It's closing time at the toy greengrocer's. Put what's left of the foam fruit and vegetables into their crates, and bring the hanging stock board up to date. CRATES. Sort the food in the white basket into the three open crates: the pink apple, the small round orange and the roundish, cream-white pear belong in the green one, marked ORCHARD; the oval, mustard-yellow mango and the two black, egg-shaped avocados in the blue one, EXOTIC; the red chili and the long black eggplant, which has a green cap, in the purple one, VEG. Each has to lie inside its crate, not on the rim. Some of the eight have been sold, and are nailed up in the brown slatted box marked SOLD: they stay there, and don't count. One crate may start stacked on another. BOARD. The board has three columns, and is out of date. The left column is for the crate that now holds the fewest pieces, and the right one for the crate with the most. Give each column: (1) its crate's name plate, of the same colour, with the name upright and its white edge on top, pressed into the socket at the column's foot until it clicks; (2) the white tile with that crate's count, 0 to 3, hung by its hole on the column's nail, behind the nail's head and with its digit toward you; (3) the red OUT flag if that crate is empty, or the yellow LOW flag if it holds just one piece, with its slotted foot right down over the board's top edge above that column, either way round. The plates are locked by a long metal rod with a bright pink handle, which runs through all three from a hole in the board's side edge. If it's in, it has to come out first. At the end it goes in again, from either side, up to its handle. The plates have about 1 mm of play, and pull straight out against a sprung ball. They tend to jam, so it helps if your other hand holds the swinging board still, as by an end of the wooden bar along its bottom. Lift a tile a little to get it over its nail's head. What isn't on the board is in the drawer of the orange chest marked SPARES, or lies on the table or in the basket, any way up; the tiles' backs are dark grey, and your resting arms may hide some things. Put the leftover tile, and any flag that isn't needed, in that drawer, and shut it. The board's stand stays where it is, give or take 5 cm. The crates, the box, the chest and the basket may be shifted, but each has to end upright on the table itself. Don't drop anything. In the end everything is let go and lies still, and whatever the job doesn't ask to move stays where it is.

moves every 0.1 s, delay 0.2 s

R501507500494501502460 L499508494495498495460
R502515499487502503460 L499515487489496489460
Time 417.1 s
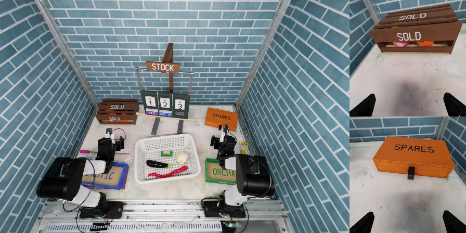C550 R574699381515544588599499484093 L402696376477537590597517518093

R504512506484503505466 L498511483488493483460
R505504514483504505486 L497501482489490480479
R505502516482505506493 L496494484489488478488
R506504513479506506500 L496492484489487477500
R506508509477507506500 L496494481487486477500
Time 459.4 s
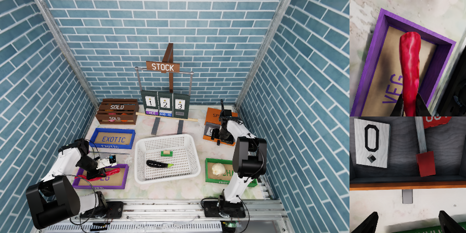C550 R572703375506598517595499470082 L406700320531595495534484407016

R500499500500500500495
R500500500500500500492
R500500500500500500492
R500500501501500500492
R500500501501500500492
R500500500500500500492
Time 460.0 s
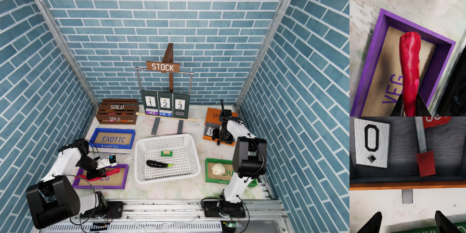C550 R572703375506598517595499470071 L406700320531595495534484407016

R500500500500500500492
R500500500500500500492
R500500501500500500492
R500500501500500500492
R500500500500500500492
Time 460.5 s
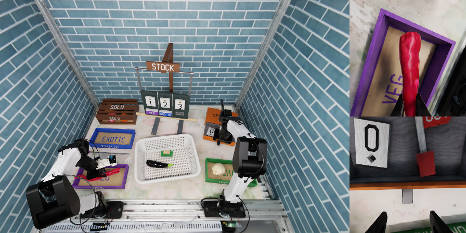C550 R572703375506598517595499470056 L406700320531595495534484407016

R500500500500500500492
R500500500501500500492
R500500501501500500495
hold
hold
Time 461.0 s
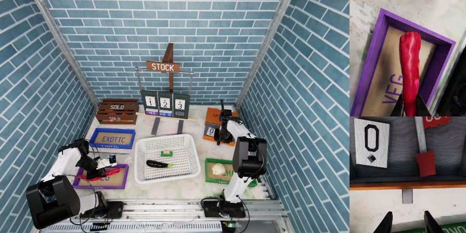C550 R572703375506598517595499470042 L406700320531595495534484407016

hold
hold
R500511501 L500509501
R500521502 L500517501
R500522501 L500517501
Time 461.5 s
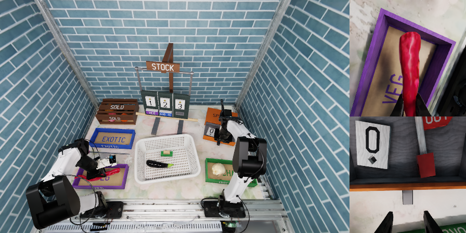C550 R572703376506598518595500470041 L406700320531595495534484407016

R500522501 L500521501
R500520502 L499520503
R500518501 L500522502
R500516499 L500516503
R500515498 L499513503
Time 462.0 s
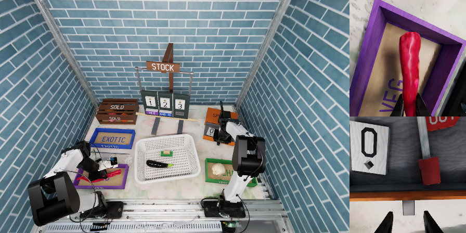C550 R572708377506598519595500470041 L406706319531595494534484407016

R500514497 L500512503
R500515497497499501500 L500514501
R500515496497499501500 L501514500
R500515496497499501500 L501513501
R501515496497500500500 L500513501
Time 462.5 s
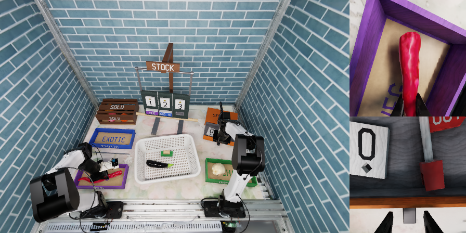C550 R572710378506598520595500470041 L406710320531595495534484407016

R501513496497500500500 L501510500
R501512496497500500500 L501508500
R501510495497500500500 L501505499
R501510495497500500500 L501504499
R501510494496500500500 L501504498
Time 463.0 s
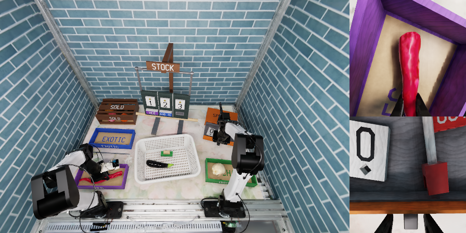C550 R572711378505598520596501471041 L406713320531595496534485407016

R501510494496500500500 L502504498
R501509494497500500500 L501503498
R501505495 L501502499
R501502498
hold
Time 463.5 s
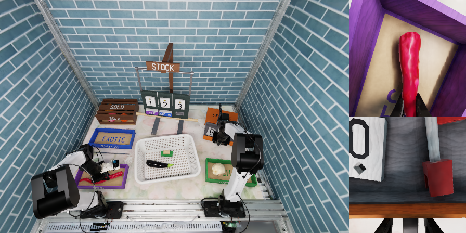C550 R572714377505598518596500471041 L406714320531595496534485407016

hold
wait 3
R501499501500500500490 L500500500500500499540
R501499501500500500490 L500500500500500499540
R500499501500500500494 L500500500500500499524
hold
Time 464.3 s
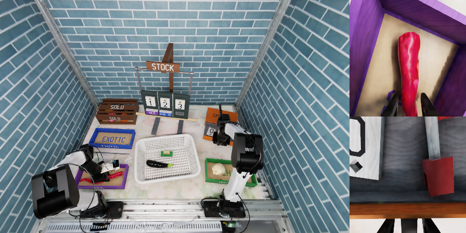C550 R572714377505598517596500471034 L406714320531595495534484407043

hold
hold
R498487500 L498490500
R497476499 L497481500
R497466498 L496472501
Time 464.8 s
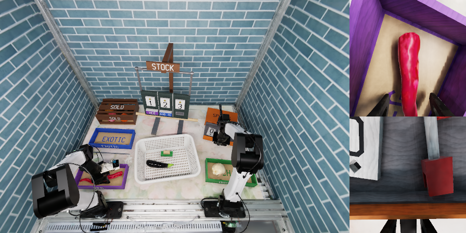C550 R572714377505598517596500471031 L406714320532595496534484407055

R497460496 L495465503
R512462490498496498500 L496466501
R526467485495492496500 L497469498
R533475482492490494500 L498474496
R540482481491490494500 L509471499497505501500
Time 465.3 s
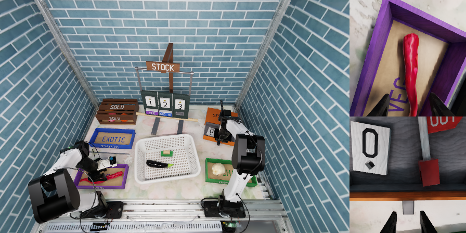C550 R573705377505599516596499472031 L404705321532595497534486407055

R540486483491489494500 L520467503497509503500
R536491486492490495500 L525467505497511503500
R538496487491490495500 L528471506498510505500
R539499488491489495500 L528476506498509505500
R536500490492490496500 L526480507499509506500
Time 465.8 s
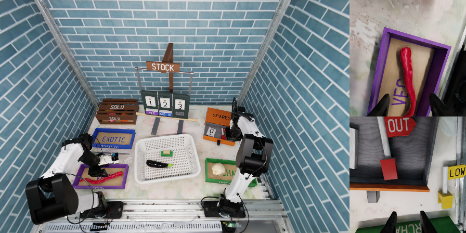C550 R589699374510599510598492481031 L410696324531595493523485404055

R536503490492492496500 L527480510501509507500
R535507490492494497500 L529481512502508508500
R532509491492495498500 L527483512503508508500
R521514492494496499500 L528483513505506508500
R510516493496497499500 L529483514506505508500
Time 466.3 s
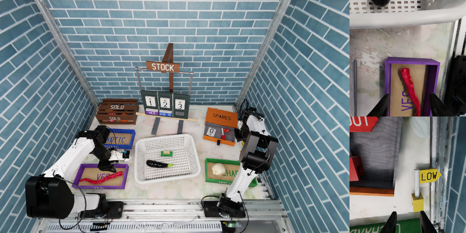C550 R605701372514599504598487489031 L424689327526596488505487401055

R503517496497497500500 L532483515507506507500
R500515495498498500500 L534485517507505507500
R500511495 L535488517507503507500
R499507494 L536489518507502507500
R499504495 L538493518508501507500
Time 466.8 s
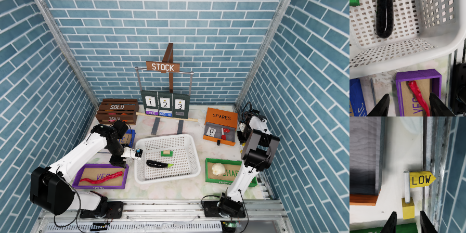C550 R609705371514599501599486492031 L439684331519598489492491401055

R499504494 L539496520508500507500
R499504494 L539499520508499507500
R499503494 L540502521509498506500
R500501496 L541505521510497505500
R500501497 L542506521511497505500
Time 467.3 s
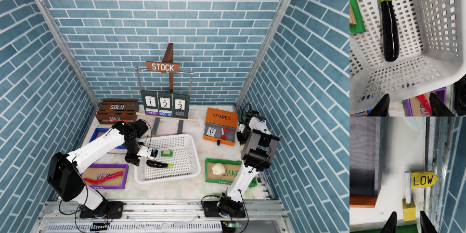C550 R609707371514599501599486493031 L454684334511599490485491402055

L530502519510497503500
L527505517509497503500
L523507514509498503500
L524509512508498503500
L524509510507499503500
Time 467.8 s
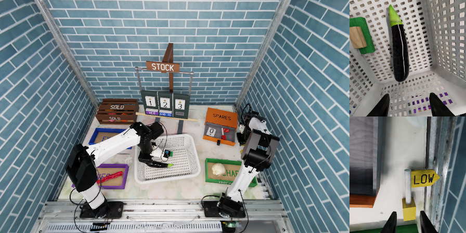C550 R609707370514599500599486493031 L467689337506600493484494401055

L520505512507499501500
L515503513508498500500
L510503511508498500500
L507503510507499500500
L505506508506499501500
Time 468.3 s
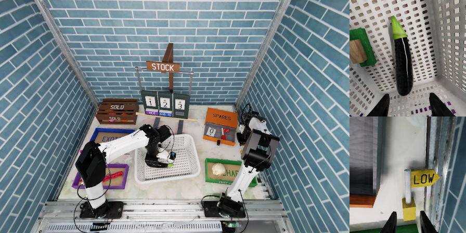C550 R609707370514599500599486493031 L473695337503600494484495401055

L503509507505499501500
L502511506505499502500
L502509506505499502500
L503505506505499501500
L503502506505499501500
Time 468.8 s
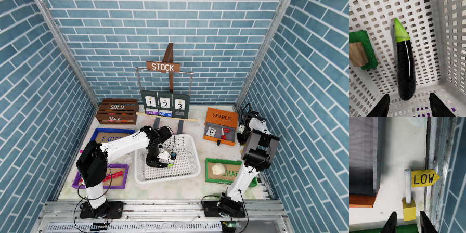C550 R609707370514599500599486493031 L473697338503600495484496401055

L502501505505499501500
L502500505504499501500
L501500504504499502500
L501500504504499501500
L501500503503499501500
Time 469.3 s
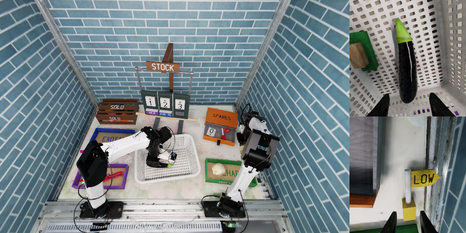C550 R609707370514599500599486493031 L474698339503600497484497401055

L501499503
hold
hold
hold
hold
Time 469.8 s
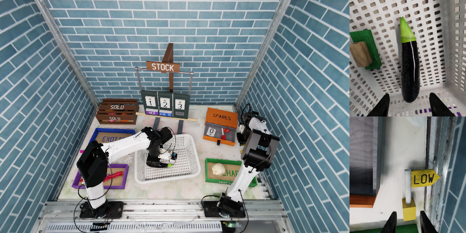C550 R609707370514599500599486493031 L474698340502600500485500401055

L501513498
L501523497
L501525497
L501524499
L503520502
L503519502
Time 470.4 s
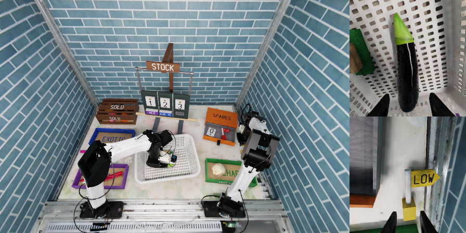C550 R609707370514599500599486493031 L473704338501600499485499401055

L502519501
L502517501
L502511500
L501509500
L501509500
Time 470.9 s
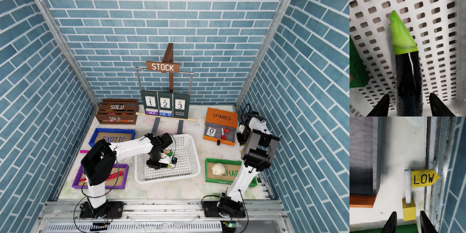C550 R609707370514599500599486493031 L474710339501600500485500401055

L500511499
L499512499
L499512498
L499508499
L500505499
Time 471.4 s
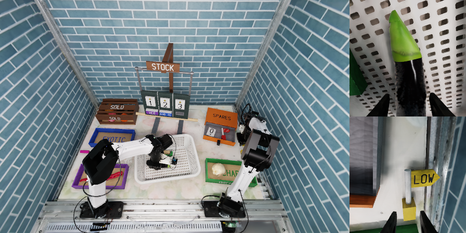C550 R609707370514599500599486493031 L474713339502600500485500401055

L500503499
L499503498
L499503498
L499503498
L499503498
L499502498
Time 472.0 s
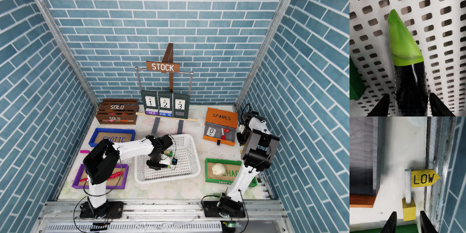C550 R609707370514599500599486493031 L474714339502600500485501401055

hold
hold
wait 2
L500500500500500500495
L500500500500500500495
L500500500500500500492
